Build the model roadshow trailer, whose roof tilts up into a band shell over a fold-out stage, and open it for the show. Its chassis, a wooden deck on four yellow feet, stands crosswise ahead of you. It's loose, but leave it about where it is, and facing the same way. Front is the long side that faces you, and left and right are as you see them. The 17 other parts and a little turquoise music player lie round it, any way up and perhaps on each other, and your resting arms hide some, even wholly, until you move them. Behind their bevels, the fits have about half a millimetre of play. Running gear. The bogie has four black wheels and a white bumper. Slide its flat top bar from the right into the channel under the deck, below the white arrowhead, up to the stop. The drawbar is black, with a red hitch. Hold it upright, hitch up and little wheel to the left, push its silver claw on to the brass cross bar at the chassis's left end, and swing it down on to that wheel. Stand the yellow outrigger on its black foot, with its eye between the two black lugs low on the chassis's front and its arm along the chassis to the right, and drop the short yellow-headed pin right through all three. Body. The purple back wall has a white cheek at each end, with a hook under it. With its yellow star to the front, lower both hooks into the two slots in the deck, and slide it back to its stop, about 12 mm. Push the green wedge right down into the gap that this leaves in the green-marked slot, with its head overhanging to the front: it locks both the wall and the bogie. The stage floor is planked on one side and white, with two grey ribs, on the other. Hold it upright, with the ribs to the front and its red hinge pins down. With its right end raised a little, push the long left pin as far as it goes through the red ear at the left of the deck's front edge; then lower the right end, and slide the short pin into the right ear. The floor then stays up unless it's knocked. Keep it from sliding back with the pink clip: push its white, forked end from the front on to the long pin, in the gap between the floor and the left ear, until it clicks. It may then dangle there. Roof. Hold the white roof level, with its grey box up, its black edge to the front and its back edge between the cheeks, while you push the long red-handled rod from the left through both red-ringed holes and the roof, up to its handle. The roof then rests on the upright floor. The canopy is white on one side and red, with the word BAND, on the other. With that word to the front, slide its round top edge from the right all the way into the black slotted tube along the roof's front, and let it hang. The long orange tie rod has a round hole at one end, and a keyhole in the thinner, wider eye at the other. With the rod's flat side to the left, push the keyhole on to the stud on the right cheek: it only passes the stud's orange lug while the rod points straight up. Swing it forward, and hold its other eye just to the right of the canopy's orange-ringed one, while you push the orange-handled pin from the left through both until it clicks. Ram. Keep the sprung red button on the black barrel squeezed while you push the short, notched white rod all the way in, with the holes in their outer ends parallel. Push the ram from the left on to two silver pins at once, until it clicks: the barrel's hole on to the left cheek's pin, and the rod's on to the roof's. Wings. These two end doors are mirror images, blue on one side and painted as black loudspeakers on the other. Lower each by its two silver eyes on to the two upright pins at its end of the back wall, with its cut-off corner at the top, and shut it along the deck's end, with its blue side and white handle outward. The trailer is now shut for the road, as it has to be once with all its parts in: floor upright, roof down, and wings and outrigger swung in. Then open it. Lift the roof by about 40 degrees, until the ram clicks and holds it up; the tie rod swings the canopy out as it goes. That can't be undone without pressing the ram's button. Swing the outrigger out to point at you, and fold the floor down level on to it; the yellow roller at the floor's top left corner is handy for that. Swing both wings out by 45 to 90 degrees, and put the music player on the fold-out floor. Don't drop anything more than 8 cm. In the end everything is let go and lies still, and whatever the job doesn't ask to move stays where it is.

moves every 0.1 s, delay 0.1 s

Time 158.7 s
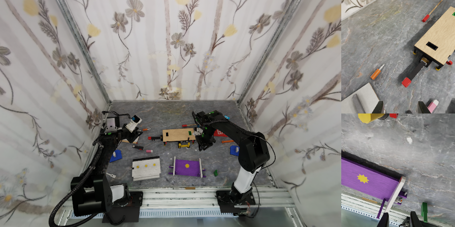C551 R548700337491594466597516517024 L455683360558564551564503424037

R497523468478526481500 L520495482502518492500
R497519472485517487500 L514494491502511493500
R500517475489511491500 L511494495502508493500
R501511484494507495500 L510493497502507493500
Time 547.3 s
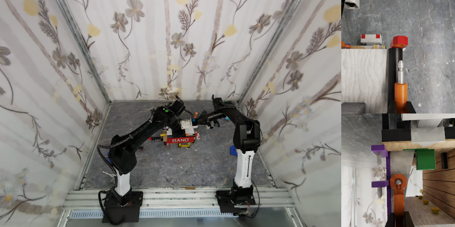C551 R539689383414550492508497400011 L521677352549587503507499400012

R498498501
R500498501
R500498500
R500498500
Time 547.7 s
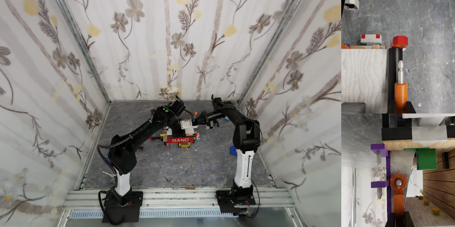C551 R539689383414550492508497400011 L521677352549587503507499400012

R500498500
R500498500
R500498500
R500497500
R500498500
R500498499
R500498499
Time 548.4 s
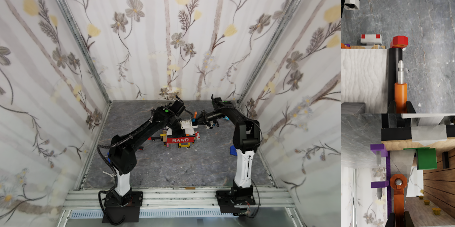C551 R539689383414550492507496400011 L521677352549587503507499400012

R500498498502501500490
R500497497505501501490
R500497496511500501490
R500497495516500502490
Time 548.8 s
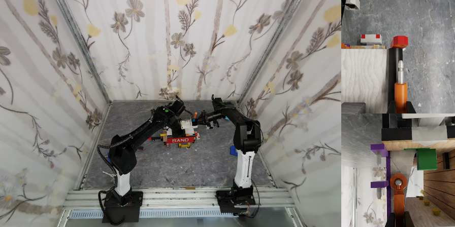C551 R539689383414550494507499400011 L521677352549587503507499400012

R500498495522500502490
R500498494525500502490
R500499494526500502490
R500499494526500502490
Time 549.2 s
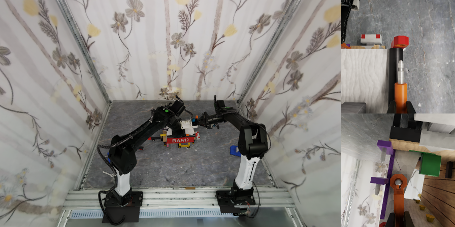C551 R539689380412548506506523403011 L521677352549587503507499400012

R499500495526500502490
R499500495526500501490
R499501495527500501490
R499501495527500501490
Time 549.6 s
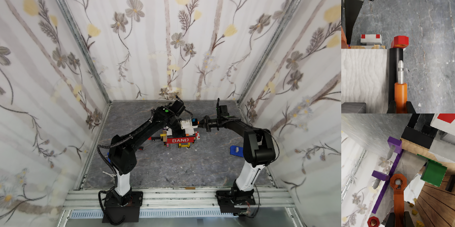C551 R539690378411543518505547412011 L521677352549587503507499400012

R500502495527499502490
R500502495527499502490
R500502496523499501490
R499501497520500501490
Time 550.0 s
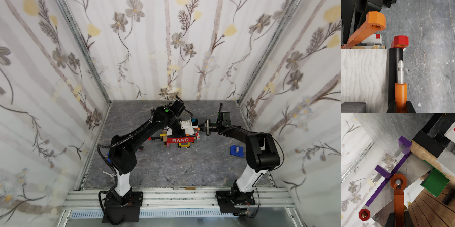C551 R540691376410535527504567426011 L521677352549587503507499400012

R499500498513500500490
R499499499509500500490
R499498500505500500490
R499498500504500499490
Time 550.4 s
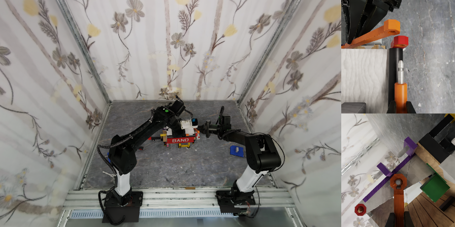C551 R540692376410532530503573432011 L521677352549587503507499400012

R499498500504500499490
R499498500504500499490
R499498500504500499490
R499498500504500499490
R499498500504500499490
R499499499504500499490
R499499499503500500490
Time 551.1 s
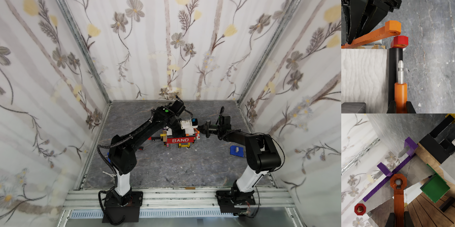C551 R540692376410532531503574433011 L521677352549587503507499400012

R499500498
R500501497
R500502497
R499503496
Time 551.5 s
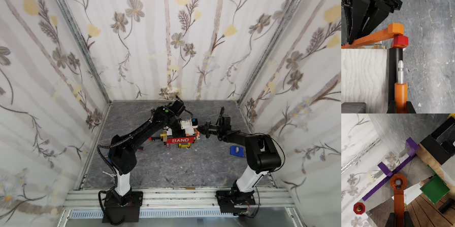C551 R540692375410531532503576435011 L521677352549587503507499400012

R499503495
R499504495
R499504495
R499504495
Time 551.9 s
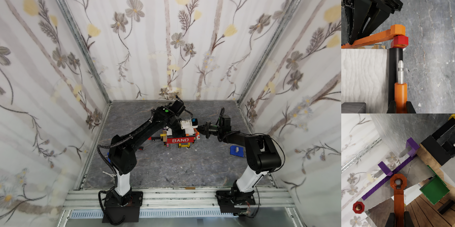C551 R539692375411531533503577436011 L521677352549587503507499400012

R499504495497499500490
R499504495497499500490
R499504495497499500490
R499504495497499500490
R499504495497499500490
R499504495497499500490
R499504495497499500490
R500504495497499500490
R500504494496499500490
R500505494496499500490
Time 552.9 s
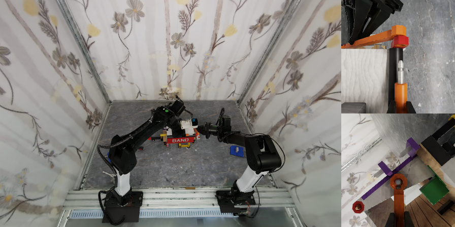C551 R539692375411531533503577437011 L521677352549587503507499400012

R500506493496499500490
R500506493496499501490
R500506494496499501490
R500506494496499501490
R500506494496499501490
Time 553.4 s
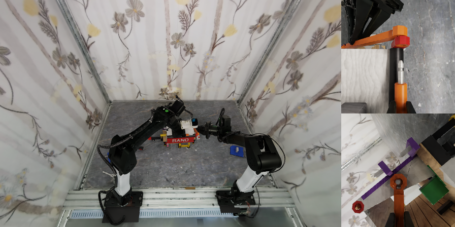C551 R539692375411531533504578437011 L521677352549587503507499400012

R500506494495499501490
R500506494495499501490
R500506494495499501490
R500506494495499501490
R500506494495499501490
R500506493495499501490
R500507493495499501490
R501507493495499501490
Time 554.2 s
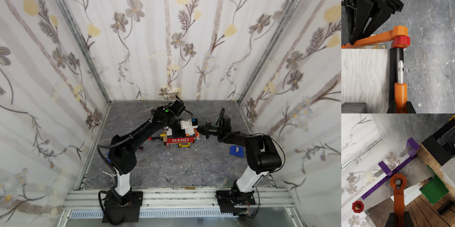C551 R540692375411530533504578438011 L521677352549587503507499400012

R501507493495499501490
R500507493495499501490
R500506493494499501490
R501506493494499501490
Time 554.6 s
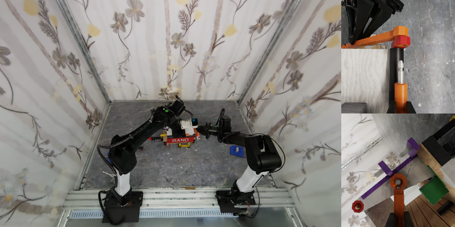C551 R540692375411530533503579438011 L521677352549587503507499400012

R501506493494499501490
R500506493494499501490
R501506493494499501490
R501507493494499501490
R501506493495499500490
R500506494495499500490
R501505495496499500490
R503504497497499500490
R502503498
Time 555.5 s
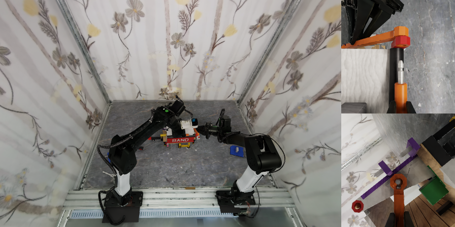C551 R540692375411530533504579439011 L521677352549587503507499400012

R502502499498498500490
R502501500
R502500500498498500490
R502500500
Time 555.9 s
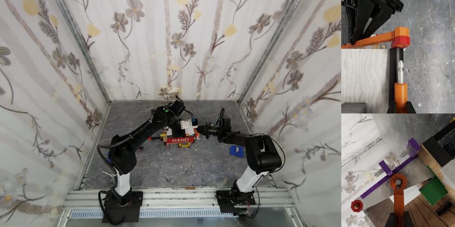C551 R540692375411531533505580440011 L521677352549587503507499400012

R502500500
R502500500
R502500500
R502500500
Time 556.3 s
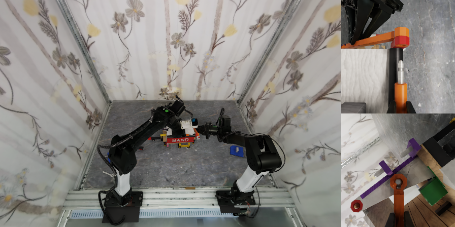C551 R540692375411531533506580440011 L521677352549587503507499400012

R502500500
hold
hold
hold
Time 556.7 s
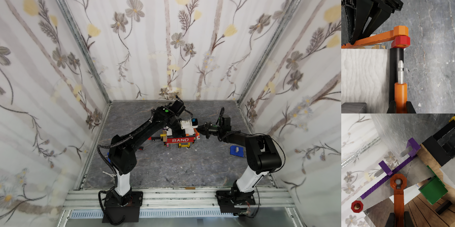C551 R540692375411532532506579439011 L521677352549587503507499400012

hold
hold
hold
hold
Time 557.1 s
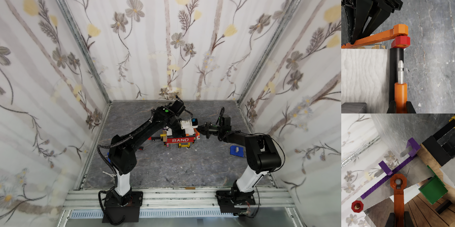C551 R540692375410531531506579438011 L521677352549587503507499400012

L502500499504500499490
L504500498508501498490
L503499498508501498490
L503494499507501498490
L503494500504501499490
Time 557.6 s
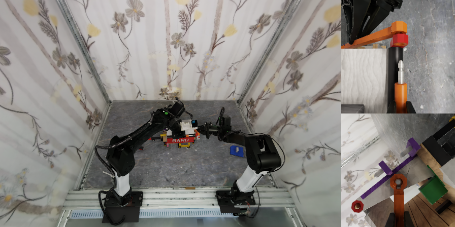C551 R540692375410531531506579439011 L521679352549587506507503400012

L502493502504500499490
L501493501504500499490
L501493501504500499490
L501493501503500499490
L501493501503500499490
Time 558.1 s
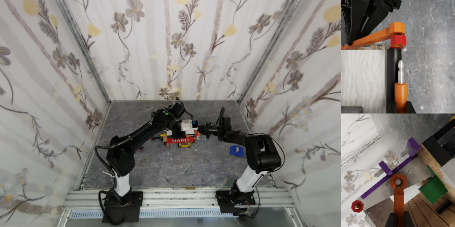C551 R540692375410531531506579439011 L522679352549587506507503400012

L501493501503500499490
L501493501503500499490
L501493501503500499490
L501493501503500499490
L501493501503500498490
L501494501
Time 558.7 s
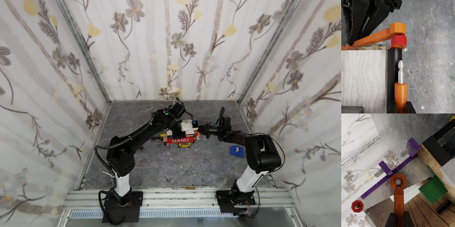C551 R540692375410531531506579439011 L522679352550587508507505400012

L501496499
hold
L500501498
L499501498
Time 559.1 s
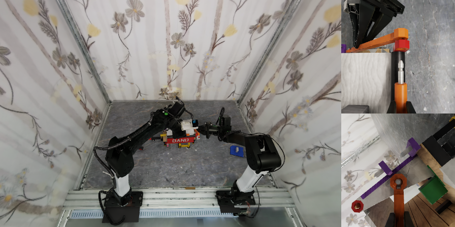C551 R540692375410531531506579439011 L522678353551586509507507400012

L499501498
L499501498
L499501498
L499501498
L500501498
L500500498
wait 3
L501499498
L503499499
L504499499
L505499499
L505498500
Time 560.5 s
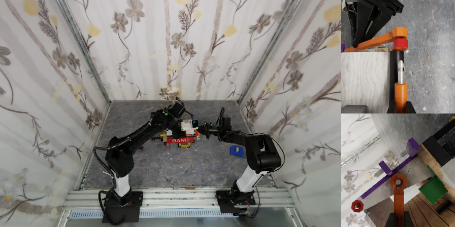C551 R540692375410531531506579439011 L522678352550586509507506400012

L504498501
L504498501
L504498502
L504498502
L504498502
L504498502
L503498502
L503500501
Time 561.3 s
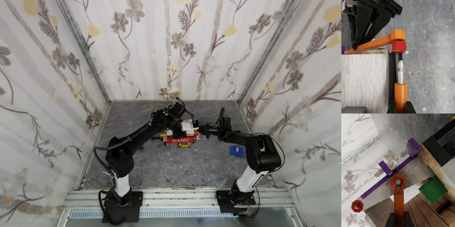C551 R540692375410531531506579439011 L523677352551585509506507400012

L502503500
L501504500
L501505500
L501504500
L501504500
L501504500
L501504500
L501504500
L500505500
L500505500
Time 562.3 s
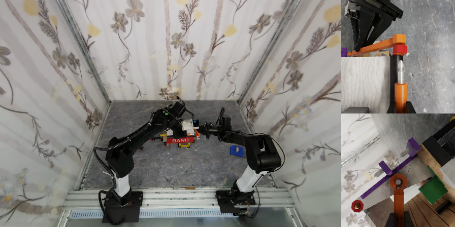C551 R540692375410531531506579439011 L523676352552585510506508400012

L500505500
L500505500
L500505500
L500505500
L500505500
L500504500
L500503500
L500503500
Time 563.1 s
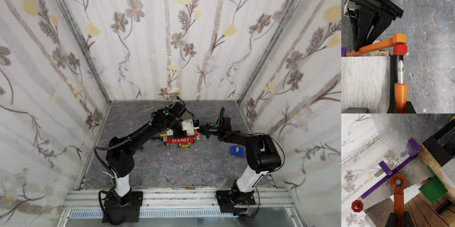C551 R540692375410531531506579439011 L523677352551585509506507400012

L501503500
L501503500
L502503500
L502502499
L502501500
hold
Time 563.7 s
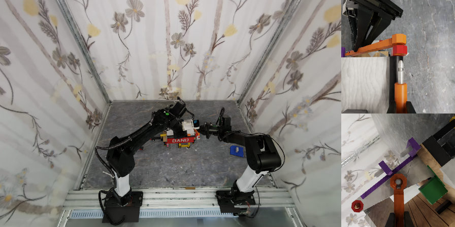C551 R540692375410531531506579439011 L524677352551586509506506400012

hold
hold
L500502500
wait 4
L501501500
hold
L502501500
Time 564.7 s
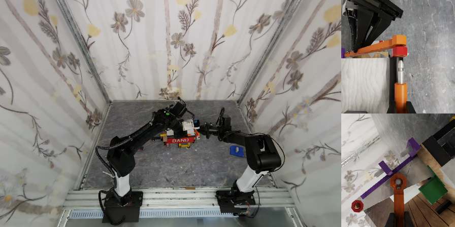C551 R540692375410531531506579439011 L524678352551586508506506400012

L502500500
hold
hold
hold
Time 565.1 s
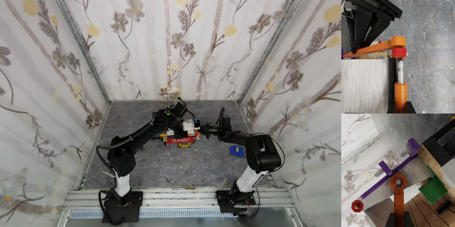C551 R540692375410531531506579439011 L524678352551586508506506400012

hold
L499500501500499501490
L498500501
L495500501
L492500501
L491500501
L490500501
